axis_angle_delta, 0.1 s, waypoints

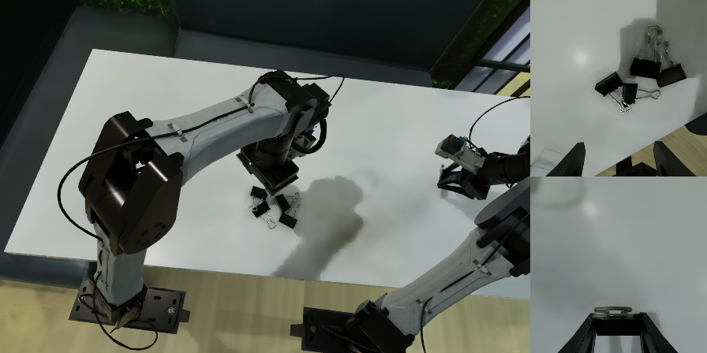R 364 -440 61, 22 39 -90, 90 -43 3, 39. L 265 -3 114, -8 5 -99, -70 -72 2, 63. Camera -14 7 712, 44 -2 -90, 12 -99 8

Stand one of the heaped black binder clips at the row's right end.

right position: 1.5 -3.7 -0.7; rotation: 0.63 -0.25 -0.73 18.2; gripper: 3.2
left position: 0.6 -3.6 -2.1; rotation: 0.44 0.21 -0.87 7.5; gripper: 6.1
